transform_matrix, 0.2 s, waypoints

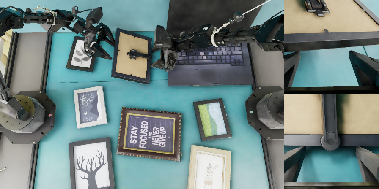R 247 -16 14, 4 68 -73, 100 -7 0, 65. L 261 148 56, -40 -76 -51, -91 27 31, 64. Camera -161 32 830, 29 0 -96, -2 -100 0
right matrix: 0.051 0.998 0.041 0.247 0.732 -0.065 0.679 -0.016 0.680 -0.004 -0.733 0.014; gripper: 0.065
left matrix: 0.098 -0.911 -0.401 0.261 -0.584 0.274 -0.764 0.148 0.805 0.309 -0.505 0.056; gripper: 0.064

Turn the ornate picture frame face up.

right matrix: 0.045 0.998 0.037 0.246 0.729 -0.058 0.683 -0.015 0.684 -0.004 -0.730 0.015
left matrix: 0.075 -0.918 -0.390 0.261 -0.556 0.286 -0.780 0.139 0.828 0.276 -0.489 0.075; gripper: 0.065
